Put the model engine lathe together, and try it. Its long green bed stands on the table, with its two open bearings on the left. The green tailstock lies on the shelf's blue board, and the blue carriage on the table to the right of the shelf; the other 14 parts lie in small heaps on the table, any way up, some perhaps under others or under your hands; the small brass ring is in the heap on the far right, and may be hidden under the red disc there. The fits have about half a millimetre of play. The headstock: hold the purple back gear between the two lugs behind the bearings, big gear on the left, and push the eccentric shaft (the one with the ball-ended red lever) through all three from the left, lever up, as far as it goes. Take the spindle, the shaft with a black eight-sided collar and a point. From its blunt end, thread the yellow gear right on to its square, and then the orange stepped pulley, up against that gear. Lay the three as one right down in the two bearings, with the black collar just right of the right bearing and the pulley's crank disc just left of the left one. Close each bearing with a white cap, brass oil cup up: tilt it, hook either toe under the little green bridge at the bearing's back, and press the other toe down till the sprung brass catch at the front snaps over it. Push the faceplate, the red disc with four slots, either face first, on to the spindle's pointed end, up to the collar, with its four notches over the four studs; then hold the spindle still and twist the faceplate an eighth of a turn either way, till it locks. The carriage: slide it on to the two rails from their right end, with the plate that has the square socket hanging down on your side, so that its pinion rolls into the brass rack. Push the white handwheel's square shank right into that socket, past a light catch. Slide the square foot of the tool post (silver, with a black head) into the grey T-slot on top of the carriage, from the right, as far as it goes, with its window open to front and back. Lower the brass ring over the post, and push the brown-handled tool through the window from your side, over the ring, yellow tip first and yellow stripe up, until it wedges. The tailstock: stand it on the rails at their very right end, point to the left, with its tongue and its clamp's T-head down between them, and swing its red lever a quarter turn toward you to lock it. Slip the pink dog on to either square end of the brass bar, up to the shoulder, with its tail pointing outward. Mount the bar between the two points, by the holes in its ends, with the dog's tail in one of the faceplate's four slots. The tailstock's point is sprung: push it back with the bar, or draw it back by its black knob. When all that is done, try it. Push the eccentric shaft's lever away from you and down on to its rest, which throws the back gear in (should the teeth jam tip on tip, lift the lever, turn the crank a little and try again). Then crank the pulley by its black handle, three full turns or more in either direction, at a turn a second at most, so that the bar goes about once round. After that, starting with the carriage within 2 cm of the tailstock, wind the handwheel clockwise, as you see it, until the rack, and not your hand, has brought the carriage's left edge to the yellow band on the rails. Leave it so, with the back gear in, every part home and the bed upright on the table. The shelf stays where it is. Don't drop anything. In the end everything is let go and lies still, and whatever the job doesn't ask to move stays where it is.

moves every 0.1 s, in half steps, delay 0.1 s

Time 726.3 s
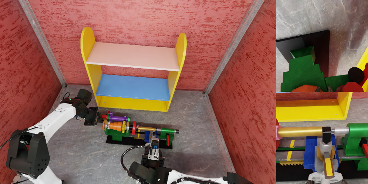C549 R524684321511538592599498489034 L453689357545588517510476597009

L500494500
L500494500
L500494500
hold
hold
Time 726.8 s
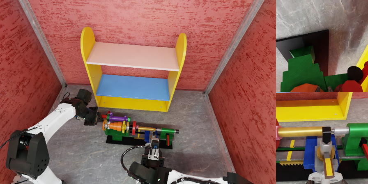C549 R524684321511538592599498489034 L453689357545588517510476596009

hold
L501494498
L500492496
L502488494
L501484491
L500482488
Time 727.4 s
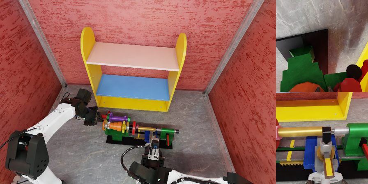C549 R524684321511538592599498489034 L453688357545587519510474596009

L501482484
L500482481
L501480477
L500482474494502498492
